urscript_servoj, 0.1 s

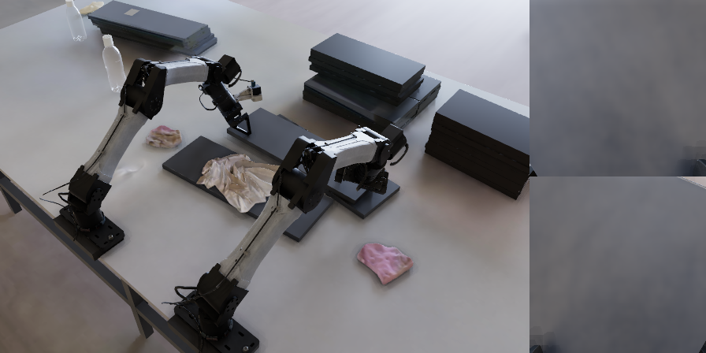R joints -6 146 126 -53 -23 -29, 565 -225 41, 33 36 -88, 47 -87 -18, 93. L joints 4 145 125 -52 24 28, 563 203 39, 31 -38 -87, -50 -84 19, 95. Camera -326 -648 937, 56 48 -67, 65 -76 0
servoj([-0.1030, 2.5417, 2.2073, -0.9198, -0.3952, -0.5014]) # right
rq_move(5) # right
servoj([0.0768, 2.5388, 2.1904, -0.9074, 0.4243, 0.4882]) # left
rq_move(0) # left

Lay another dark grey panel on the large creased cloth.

servoj([-0.0997, 2.5330, 2.2087, -0.9145, -0.4184, -0.5093]) # right
rq_move(7) # right
servoj([0.0707, 2.5286, 2.1950, -0.9145, 0.4421, 0.4942]) # left
